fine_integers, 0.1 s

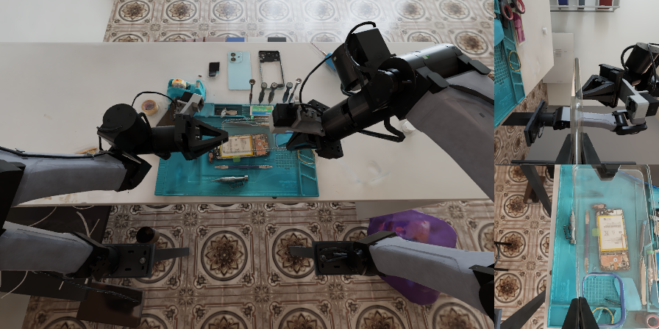R 227 -129 187, -3 57 -82, 100 5 -1, 2. L 256 19 176, 6 -100 0, 2 0 100, 8. Camera 34 -26 607, 34 -2 -94, -1 -100 1
22705,-12871,18719,-18298,-19095,-5600,202,25577,1937,17610,15743,609,365,803

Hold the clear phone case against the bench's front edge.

22713,-12875,18725,-18301,-19095,-5608,0,25577,1935,17610,15732,600,362,0
